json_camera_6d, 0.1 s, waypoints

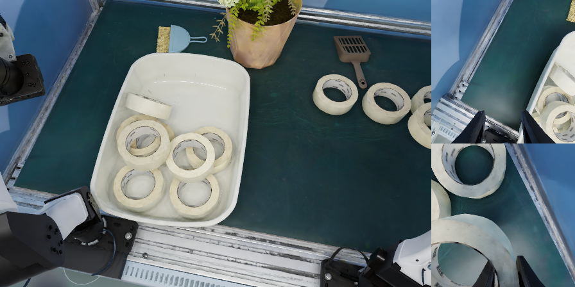R 564 -23 740, 20 26 94, 78 55 -32, 22. L -355 -105 607, -14 0 99, 95 -28 14, 42. Camera 746, 0 -47 -88
{"right": {"position": [0.564, -0.023, 0.740], "rotation": [0.597, -0.798, 0.088, 0.776, 0.545, -0.316], "gripper": 0.022}, "left": {"position": [-0.355, -0.105, 0.607], "rotation": [-0.275, -0.961, -0.036, 0.951, -0.277, 0.139], "gripper": 0.042}}

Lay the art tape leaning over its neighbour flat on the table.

{"right": {"position": [0.569, -0.014, 0.762], "rotation": [0.585, -0.806, 0.091, 0.788, 0.538, -0.300], "gripper": 0.000}, "left": {"position": [-0.355, -0.105, 0.607], "rotation": [-0.277, -0.960, -0.039, 0.950, -0.280, 0.140], "gripper": 0.042}}
